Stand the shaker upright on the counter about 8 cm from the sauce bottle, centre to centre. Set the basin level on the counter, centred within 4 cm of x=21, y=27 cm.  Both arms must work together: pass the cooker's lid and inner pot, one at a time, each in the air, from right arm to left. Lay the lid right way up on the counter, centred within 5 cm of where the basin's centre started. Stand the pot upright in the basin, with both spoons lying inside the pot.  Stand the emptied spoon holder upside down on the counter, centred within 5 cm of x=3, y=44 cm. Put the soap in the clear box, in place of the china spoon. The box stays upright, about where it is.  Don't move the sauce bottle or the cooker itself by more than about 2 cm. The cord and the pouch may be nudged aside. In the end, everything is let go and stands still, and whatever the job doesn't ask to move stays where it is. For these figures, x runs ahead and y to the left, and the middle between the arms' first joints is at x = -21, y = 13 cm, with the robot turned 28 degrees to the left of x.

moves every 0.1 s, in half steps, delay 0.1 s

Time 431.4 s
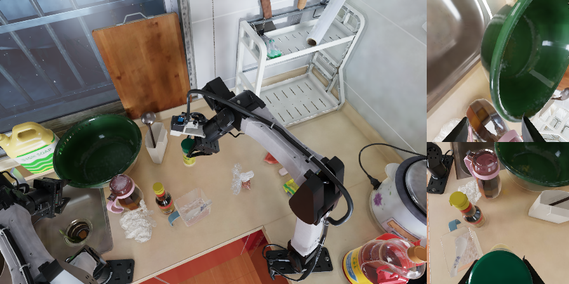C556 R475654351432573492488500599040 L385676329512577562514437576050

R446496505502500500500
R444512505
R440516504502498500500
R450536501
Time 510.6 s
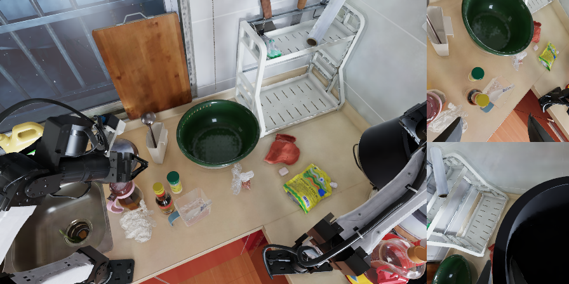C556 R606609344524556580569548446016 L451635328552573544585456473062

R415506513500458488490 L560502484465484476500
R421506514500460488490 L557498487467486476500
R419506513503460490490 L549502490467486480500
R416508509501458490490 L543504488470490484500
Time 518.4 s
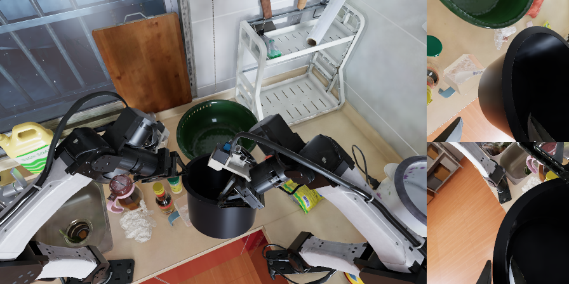C556 R500634303424561479513547588016 L473646326554582516584446492062

L514522514
L514518512
L510514513
L506510513
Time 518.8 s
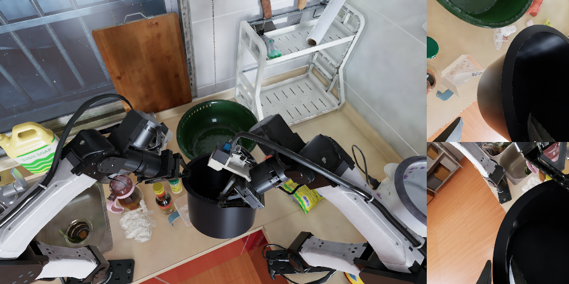C556 R500634303424561479513547588016 L475648326554582516584446491062

L506508513
L506506511
L506506513
L506506513
L506506513
L506506513
L506506513
L503506510
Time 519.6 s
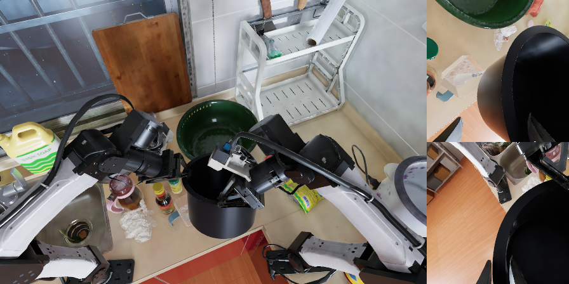C556 R500634303424561479513547588016 L475649327554583516584447491062

L501502506
hold
hold
hold
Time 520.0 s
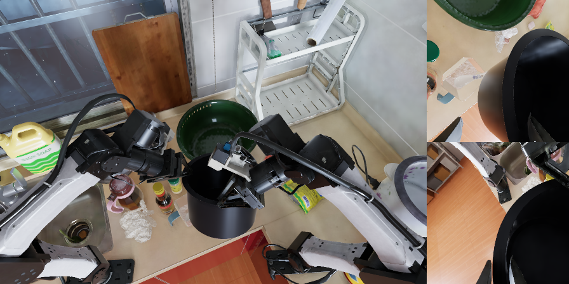C556 R500634303424561479513547588016 L475649328553583517585448491062

L500500502500500500460
L500500502500500500460
L496502501500498502460
R503496504 L485508506499494506476
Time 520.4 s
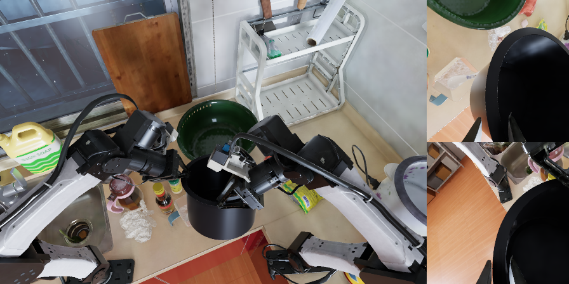C556 R500634302424561477512547588016 L478648327557580516582444489019

R503496504 L483510506501496508481
R503496504 L481510507503498510481
R502496502 L481510507503500510482
R502496502 L481510507503500510490
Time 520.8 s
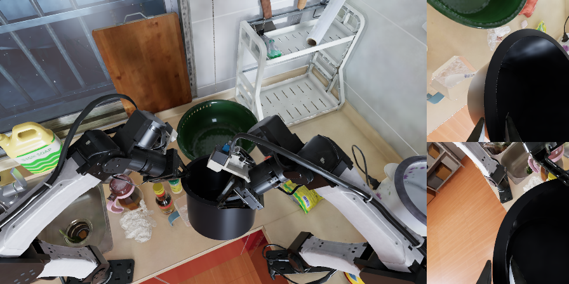C556 R500634302424561477512547588016 L478648327557580516582443492018

R503496504 L483510506505502509490
R503496504 L483510506505502509490
R500496502 L481510507505502509490
R502496502 L481510507505502509490
R503496504 L481510507505502509490
R503496504 L481510507505502509490
R502496502 L481510507505502509490
R502496502 L483508506505502509490
R500496502 L485508508505502509490
R503496504 L485508508505502509490
R503496504 L485508508505502509490
R502496502 L485508508505502509490
R502496502 L485508508505502509490
R502496502 L485508508505502509490
R503496504 L485508508505502509490
R503496504 L485508508505502509490
R500496502 L485508508505502509490
R500502502 L485502508505502509490
R502510502 L485494508505502509490
R502516502 L487488508505502507490
R506522501 L491484505505502505490
R508520499 L495478505506504503490
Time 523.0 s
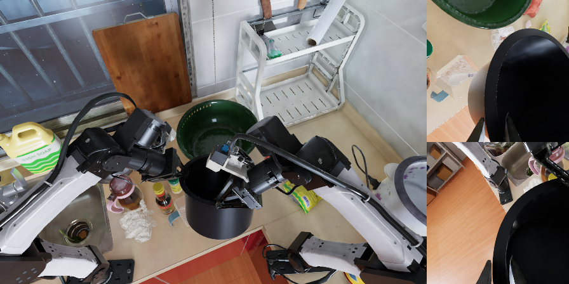C556 R499635302423559477510547588016 L477648327555582515584446493018

R508520499 L497474504508504501490
R510518499 L499474504508504499490
R510518499497502494490 L499476504508504497490
R510518499497502492490 L500476502508504497490
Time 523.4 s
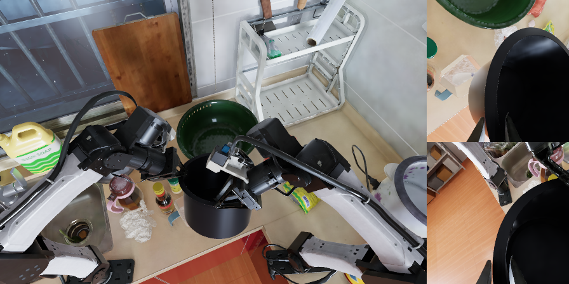C556 R498636303422559478509546589016 L476648327552584515585448494018

R510516499497502492490 L500476502507504495490
R510516499497502492490 L500476502507504495490
R510516499497502492490 L500476502507504495490
R510516499497502492490 L500476502507504495490
R510516499497502492490 L498476502508504497490
R510516499497502494490 L500476502508504497490
R508514499497502494490 L500478502507504495490
R508514499497504494490 L500480502507504495490
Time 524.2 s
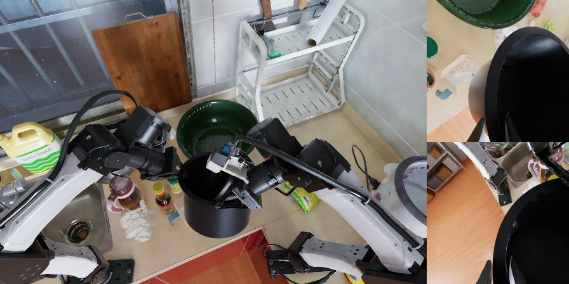C556 R498636303422558478509545589016 L476647327552584515585448494018

R508514499495504495490 L500480502507504495490
R508516499495504493525 L498482500506504497490
R508516499495504493525 L498482500506504497490
R506514501495504495519 L500480502507502495490
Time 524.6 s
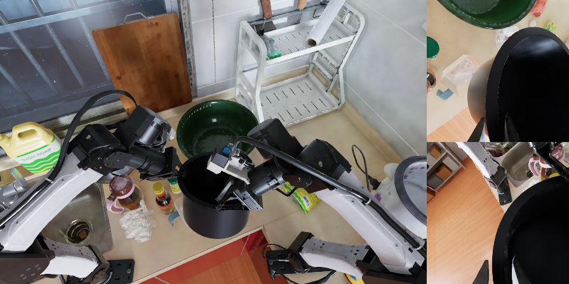C556 R500635301422558478508544589040 L475648327550585515587451490011

R499520508493504493500 L508476503503496490489
R497524510491504489500 L506490499497492492492
R498526512491506489500 L506490499495492493493
R496524515491506491500 L506490499495492493494
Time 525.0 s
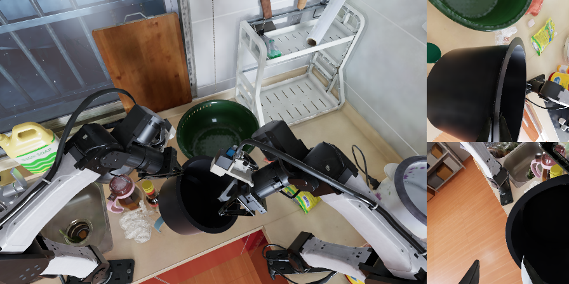C556 R500635300422558478507544590040 L475646328551584517586451486004

R494524515493506491500 L508490497495492493500
R494524515493506491500 L510488497495492491500
R494524515493506491500 L512488496492492489500
R494524513493506491500 L513486494492494489497
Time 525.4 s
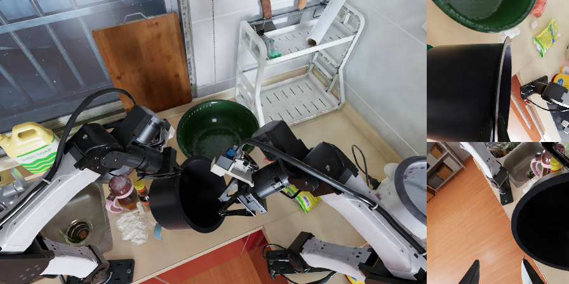C556 R500635301421558478507544590040 L474647328550585518587452486003

R494524513493506491500 L513486494492494489497
R500510516495510493500 L513494494492492489497
R506498517499516494500 L513502494492492489497
R515476522506524499500 L511506494492492489497
R524456527510532503500 L511506492492492489497
R536450532520536501500 L507500491494492489497
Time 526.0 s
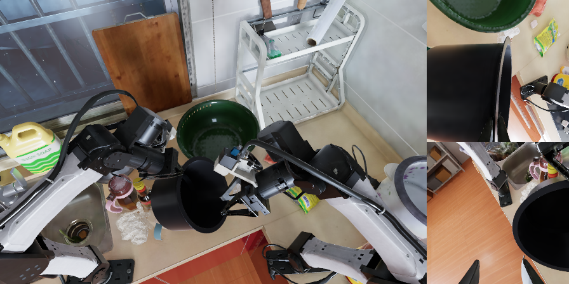C556 R503630300418555485509539591040 L475649329550585517586451486003

R543458533524536499500 L505494491495492491497
R531482534515528494500 L503488492495492491497
R529492537517526492500 L503486492495490491497
R529496537519524491500 L503486492495490491497
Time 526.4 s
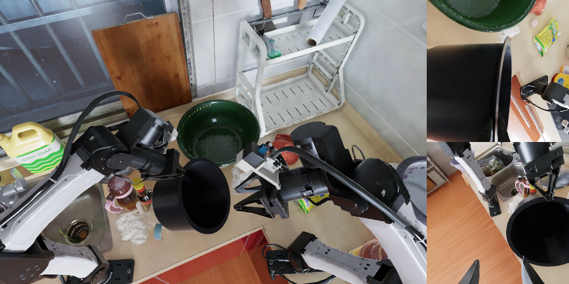C556 R509621300414552501517527595040 L476650329551585516586451486003

R531496536521524491500 L501486492495492491497
R521500534515518490500 L503486492495490491497
R518500532513516490500 L503486492495492491497
R516502532511516492500 L503486492495492491497
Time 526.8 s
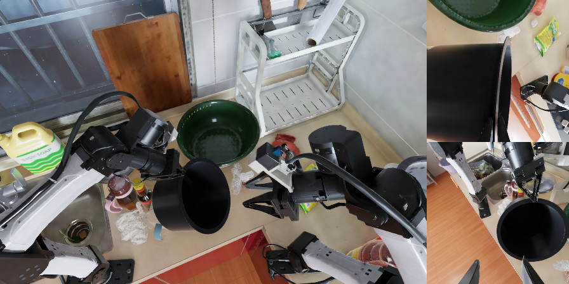C556 R513619301415551510522518596040 L476650329551585516586451486003

R516504532511516492500 L503486492495490491497
R516502528509516493500 L503486492495490491497
R514502526509516491500 L503486492495492491497
R514502528507516491500 L503486492495492491497
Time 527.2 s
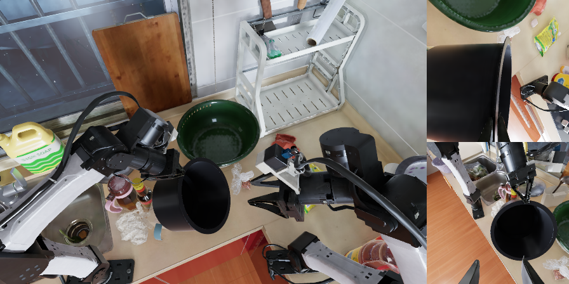C556 R516618302415550517525511596040 L476650329551585516586451486003

R516502530507516493500 L503486492495490491497
R512506529503514494500 L503486492495490491497
R505508524501510494500 L503486492495492491497
R499508520497508494500 L501486492495490491497
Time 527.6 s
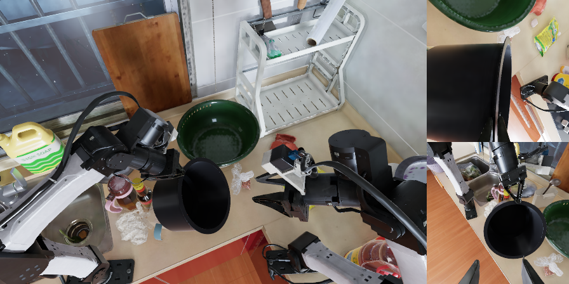C556 R518617303416549523529505596040 L476650329551585516586451486003

R499508520495508495500 L503486492495490491497
R499508522495508495500 L503486492495492491497
R499508522495508495500 L503486492495492491497
R499508520493508495500 L503486492495490491497
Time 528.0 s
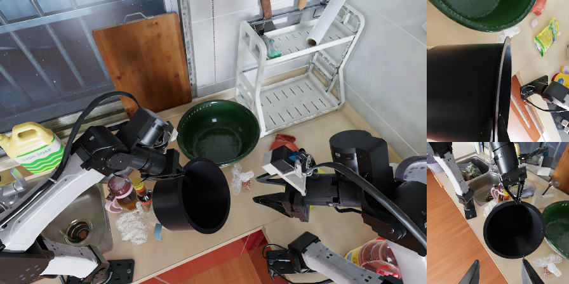C556 R518616303416549523528504596040 L476650329551585516586451486003

R497510521493508495500 L503486492495490491497
R497510523493510495500 L503486492495492491497
R497510523493510495500 L503486492495492491497
R497510523493510495500 L503486492495492491497
R497510525493510495500 L503486492495490491497
R497510525493510495500 L503486492495490491497
R497510523493510495500 L503476510499488490497
R497510523493510495500 L506466529503486490497
R497510525493510495500 L507452556509480489497
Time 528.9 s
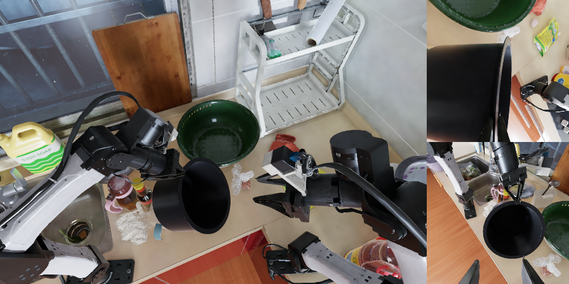C556 R519616303416549523528503596040 L475649329551585517586451487003

R497510525493510495500 L512442577512478486497
R497510525493510495500 L516442575514480486497
R497510523493510495500 L520444576514482484497
R497510523493510495500 L523442580516482484497
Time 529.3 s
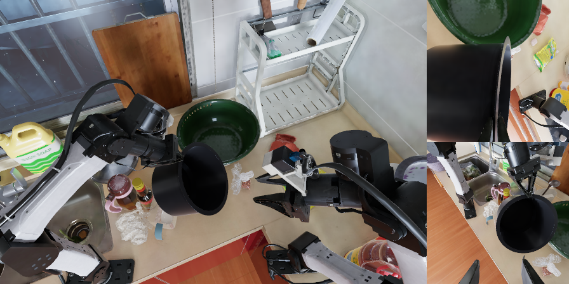C556 R519616303416549523528503596040 L474646339548584525587452492003

R497510523493510495500 L522444578516482484497
R497508521493508495500 L521450584520482483497
R497508521493508495500 L522452590522482481497
R496508519494506497500 L521456584520482483498
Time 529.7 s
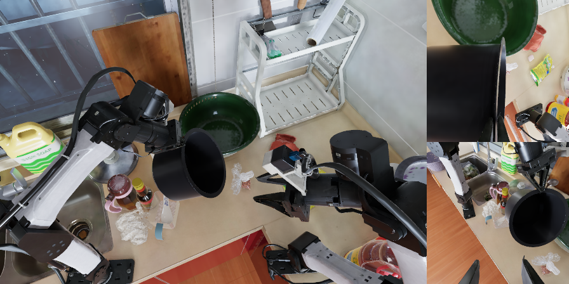C556 R519617303416549524530503595040 L476643350548582532587451495003

R496508519493506495500 L518466592522480485498
R494510519493506495500 L523470598524480485498
R494508519493506495500 L521468582522484483498
R496510519493506495500 L516482591522482487498
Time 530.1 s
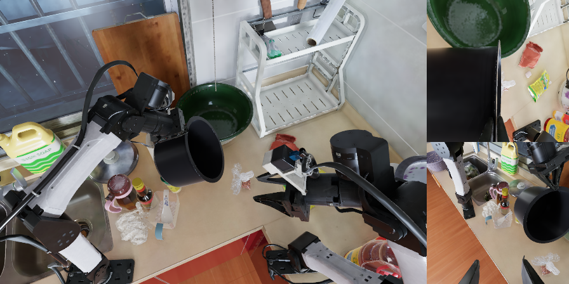C556 R519616303416549524530503595040 L477643361547578541586449497002

R496510519493506495500 L510502606523478491498
R496510519493506495500 L512508603523478493498
R496510519494506497500 L509542598516478498497
R496510517494506497500 L506570594510480501497
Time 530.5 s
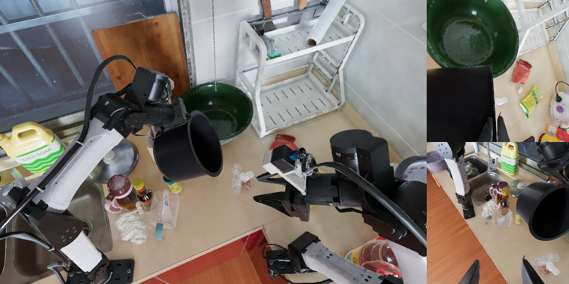C556 R519616303417550524530504595040 L479640370550570551583444496003

R496508515494506497500 L503580584506480503497
R498508514494506497500 L497602573499482508497
R498508514494506497500 L494620565494482513497
R498508514496506497500 L498616547489488511500
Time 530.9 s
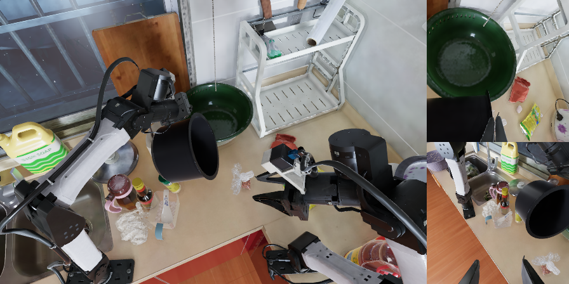C556 R518617304417550524530504595040 L479645381546564561583444496000

R498508512496506497500 L504586528493492505500
R498508514496506497500 L506562517496494499500
R498508514496506497500 L500500500500500500500
R498506512496506497500 L500500500500500500500
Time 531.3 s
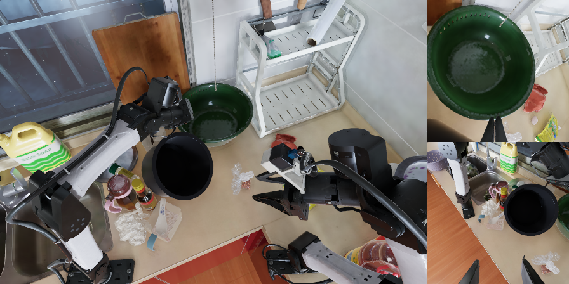C556 R519617304417550524530504595040 L478656386540567562586449499000

R498506512496506497500 L504492503
R498506512496506497500 L509486507503498494500
R498506514496506499500 L511488505501498492500
R498506512496504499500 L511488505501498490500
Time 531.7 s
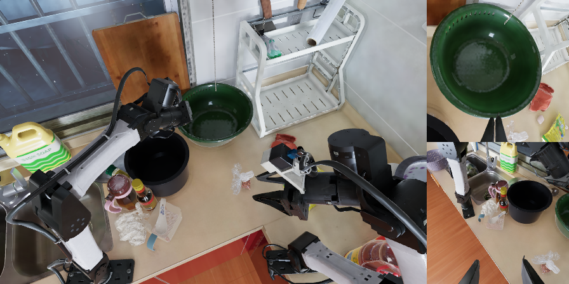C556 R519617304417550524531504595040 L477657386539568562588452498000

R498506512496504499500 L512488502501498490500
R497506510 L512488502501498490500
R497506510496504499500 L512488502501498490500
R497506510496504499500 L512488502501498490500
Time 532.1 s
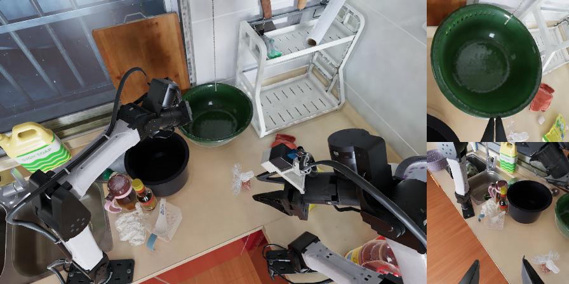C556 R519617304417551525531504595040 L477656386539568562588452498000

R497506510496504499500 L512488502501498490500
R497506510 L510490501499498490500
R497506510 L510494499499498492500
R497506510 L508494499499500494500
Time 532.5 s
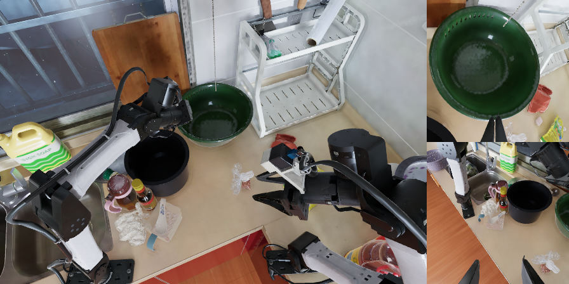C556 R519617304417551525531504595040 L477656386539567563587451498000

R497506510 L508496499
R497506510 L508496497
R499504506 L508496497
R501504504 L508496497
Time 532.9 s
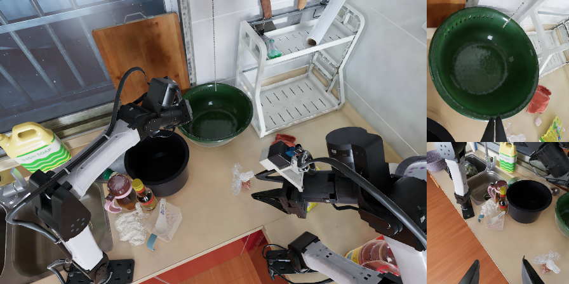C556 R518617305417551525532505595040 L477656386539567563587450499000

R500504502 L508496497
R500504502 L508496497
R500504502 L508496499
R500518518505496491500 L486500488498502498514
